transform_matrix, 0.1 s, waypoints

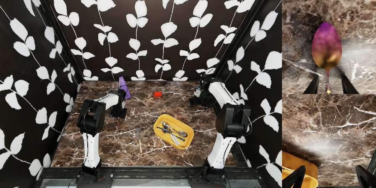R 380 -325 124, -1 0 -100, -2 -100 0, 92. L 365 207 13, -1 -1 -100, -18 -98 2, 40. Camera -117 60 877, 63 0 -77, 0 -100 1
right matrix: 1.000 -0.018 -0.014 0.380 -0.018 -1.000 -0.004 -0.325 -0.014 0.004 -1.000 0.124; gripper: 0.092
left matrix: 0.984 -0.178 -0.010 0.365 -0.179 -0.984 -0.014 0.207 -0.008 0.016 -1.000 0.013; gripper: 0.040

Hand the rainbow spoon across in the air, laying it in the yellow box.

right matrix: 1.000 -0.013 -0.015 0.379 -0.014 -1.000 -0.005 -0.325 -0.014 0.005 -1.000 0.124
left matrix: 0.984 -0.178 -0.014 0.364 -0.178 -0.984 0.007 0.212 -0.015 -0.004 -1.000 0.009; gripper: 0.000
